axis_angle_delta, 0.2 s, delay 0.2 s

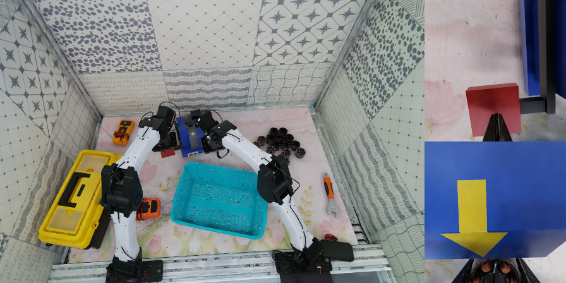R 469 -2 91, 37 8 -93, 20 -98 -1, 43. L 466 197 114, 29 5 -96, 12 -99 -1, 2. Camera -108 22 995, 56 -2 -83, -6 -100 -1

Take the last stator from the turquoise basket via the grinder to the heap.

right position: 0.2 0.3 -0.6; rotation: 0.00 -0.57 0.82 0.9; gripper: 3.2
left position: -0.1 0.0 -0.5; rotation: 0.04 -1.00 0.09 0.2; gripper: 0.2
